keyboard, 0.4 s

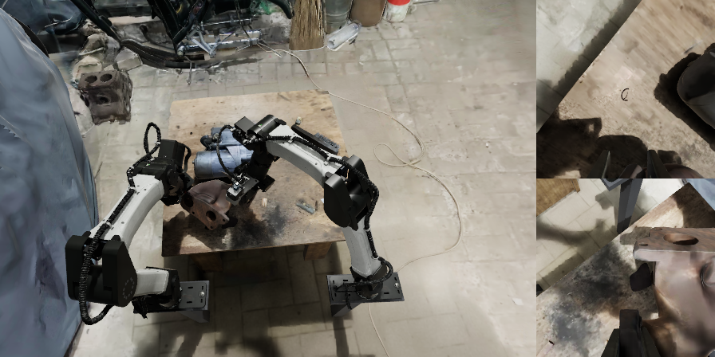R -81 785 405, -38 85 -37, -82 -12 56, 15. L -290 818 450, -15 92 36, 69 -16 70, 29. Camera 931, -2 86 51, 100 2 0

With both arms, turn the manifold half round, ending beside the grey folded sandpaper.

R> a14 f25 w6 j1 x15 L> a11 f25 w6 x29
